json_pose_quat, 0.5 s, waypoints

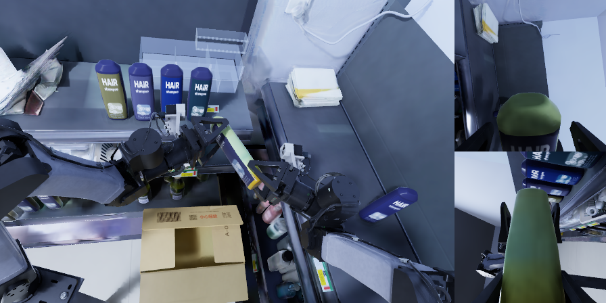R 310 -85 216, 24 97 3, 15 -1 -99, 56. L 376 5 227, 71 -70 10, -14 0 99, 85. Camera -1 2 698, 58 -4 -82, 21 -96 20
{"right": {"position": [0.310, -0.085, 0.216], "rotation": [0.704, -0.696, 0.032, -0.139], "gripper": 0.056}, "left": {"position": [0.376, 0.005, 0.227], "rotation": [0.669, 0.632, 0.229, 0.317], "gripper": 0.085}}

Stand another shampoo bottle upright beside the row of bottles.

{"right": {"rotation": [0.704, -0.696, 0.031, -0.138], "gripper": 0.015}, "left": {"position": [0.378, 0.005, 0.225], "rotation": [0.665, 0.633, 0.235, 0.320], "gripper": 0.086}}
